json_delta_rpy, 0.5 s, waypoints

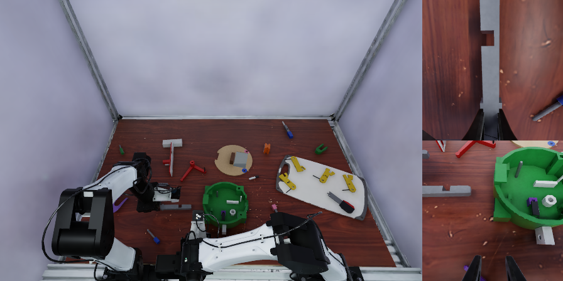R 118 102 74, 73 0 -69, -1 -100 -1, 25. L 229 265 47, 1 -22 -98, -100 -5 0, 16. Camera -155 47 862, 66 2 -75, 1 -100 -2

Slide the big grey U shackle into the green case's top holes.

{"right": {"position": {"x": -7.9, "y": 0.5, "z": -7.8}, "rotation": {"roll": -0.1, "pitch": -5.2, "yaw": -0.3}, "grip": 0.25}, "left": {"position": {"x": -15.3, "y": -23.2, "z": -14.7}, "rotation": {"roll": -2.8, "pitch": 0.0, "yaw": -6.1}, "grip": 0.00}}
